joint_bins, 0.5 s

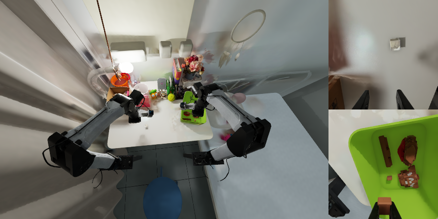R joints 15 100 83 -80 0 -55, 280 -233 123, -12 -3 -99, 93 -34 -11, 15. L joints -28 96 76 -69 2 58, 265 162 114, 0 -4 -100, -100 -7 0, 37. Camera 51 2 730, 41 -3 -91, -4 -100 2

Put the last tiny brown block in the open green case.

105 130 129 123 136 94 0 109 138 116 141 125 99 100
